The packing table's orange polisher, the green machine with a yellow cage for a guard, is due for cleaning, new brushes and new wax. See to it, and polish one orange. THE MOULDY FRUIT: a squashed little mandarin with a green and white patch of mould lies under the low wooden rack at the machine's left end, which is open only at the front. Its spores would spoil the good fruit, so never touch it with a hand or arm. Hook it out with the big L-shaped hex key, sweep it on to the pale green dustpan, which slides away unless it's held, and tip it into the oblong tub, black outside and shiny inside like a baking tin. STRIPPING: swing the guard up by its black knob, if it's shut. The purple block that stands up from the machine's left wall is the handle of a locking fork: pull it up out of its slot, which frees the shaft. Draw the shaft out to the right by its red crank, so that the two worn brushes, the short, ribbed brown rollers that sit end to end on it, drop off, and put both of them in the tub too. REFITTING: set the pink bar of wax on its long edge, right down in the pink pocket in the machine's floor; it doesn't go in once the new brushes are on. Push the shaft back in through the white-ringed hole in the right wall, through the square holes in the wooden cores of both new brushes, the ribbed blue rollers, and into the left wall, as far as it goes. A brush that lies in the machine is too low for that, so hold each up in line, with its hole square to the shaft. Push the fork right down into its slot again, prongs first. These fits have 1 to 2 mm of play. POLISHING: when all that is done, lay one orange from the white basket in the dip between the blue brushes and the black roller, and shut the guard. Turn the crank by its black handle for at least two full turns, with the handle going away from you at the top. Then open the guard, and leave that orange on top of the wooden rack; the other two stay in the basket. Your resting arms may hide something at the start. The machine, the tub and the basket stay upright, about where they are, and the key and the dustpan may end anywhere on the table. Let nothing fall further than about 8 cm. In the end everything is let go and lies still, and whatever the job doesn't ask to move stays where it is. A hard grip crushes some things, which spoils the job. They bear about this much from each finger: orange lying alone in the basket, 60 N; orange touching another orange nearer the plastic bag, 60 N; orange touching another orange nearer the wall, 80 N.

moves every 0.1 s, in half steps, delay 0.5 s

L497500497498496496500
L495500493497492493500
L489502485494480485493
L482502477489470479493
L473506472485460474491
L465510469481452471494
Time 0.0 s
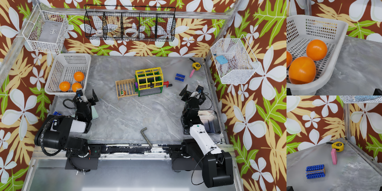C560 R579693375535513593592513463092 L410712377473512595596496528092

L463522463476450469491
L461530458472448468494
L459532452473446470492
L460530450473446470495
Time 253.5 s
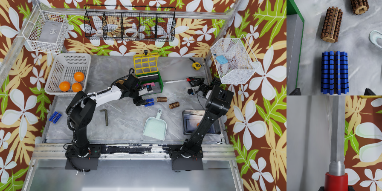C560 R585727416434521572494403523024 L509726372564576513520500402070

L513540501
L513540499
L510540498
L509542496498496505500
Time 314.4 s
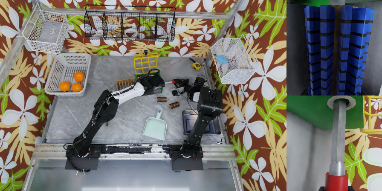C560 R557728411433529569490405531024 L510728400499576565514564425048

R503494501
R503496501
R503494501
R503494501
R503496501
R503496501
R503494501
R503494501
R503494501
R503496501
R503494501
R503496501
R493494499 L498498501
R486494497
R476494495
R472494494
R470494495
R470494495
R472494496
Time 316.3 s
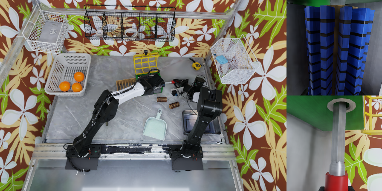C560 R557727410434530569490406531024 L510728401499576565514564425048

R472494496
R482494499
R484494498
R487494499
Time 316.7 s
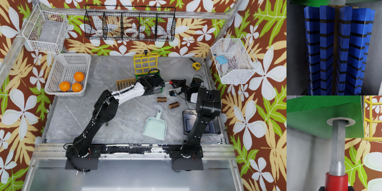C560 R552727409434530569490406532024 L510728400499576564514564424048

R484494498
R487494499
R487494499
R484494498
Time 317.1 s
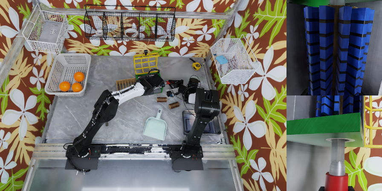C560 R548727409434531568490406532024 L510728400499577564514564424048

R488494498
R494494500
R499494503
R501494502
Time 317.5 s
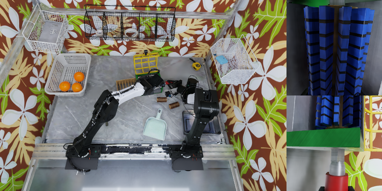C560 R546727408434531568490406532024 L510728400499576564514564424048

R501494502
R501494502
R501494502
R501494502
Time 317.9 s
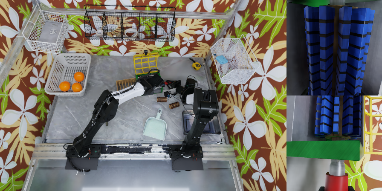C560 R544727408434531568490406532024 L510728400499576564514564424048

R501494502
R501494502
R499494503
R499494503
R499494503
R499496503
R499494503
R499496503
R499496503
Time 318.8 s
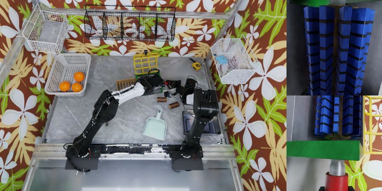C560 R544727408434530569490406532024 L510728400499576564514564424048

R499496503
R499496503
R499496503
R499496503
R501496502
R501496502
R501496502
R501496502
R501496502
R498498501 L500498500500500500514
R498502501500500500500 L500500500499500498508
L499488492499500498506
L499478481
L494462466499498498500
L491444456
L489432457501488491500
L487430462502478484500
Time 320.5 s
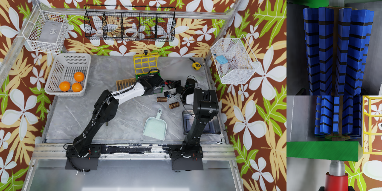C560 R544727408434530569490406531024 L510728401499576565514564425056

L480440472502466478500
L471448477498456475500
L470452480499452470500
L473444481500450468500
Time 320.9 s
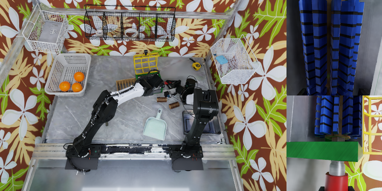C560 R544727408434530569490406531024 L509724396499577564515563424055

L474440485503448464500
L474436489503446464500
L473442492504446464500
L470450495503446466500
